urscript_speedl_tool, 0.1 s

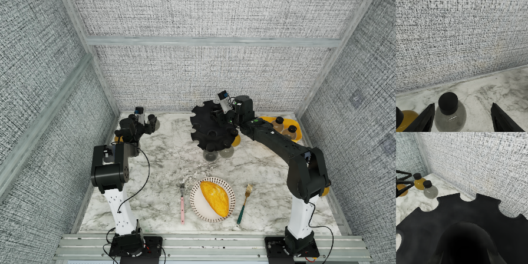R 84 636 644, -61 39 69, 76 1 65, 38. L -252 725 689, 30 15 94, 95 0 -30, 68. Camera 888, 0 77 63, 100 0 0

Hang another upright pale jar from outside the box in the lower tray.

speedl(in_tool([0.000, 0.000, 0.000, 0.00, 0.00, 0.00]), a=5) # right
rq_move(169) # right
speedl(in_tool([-0.010, -0.053, 0.023, -0.04, -0.03, 0.01]), a=5) # left
rq_move(68) # left
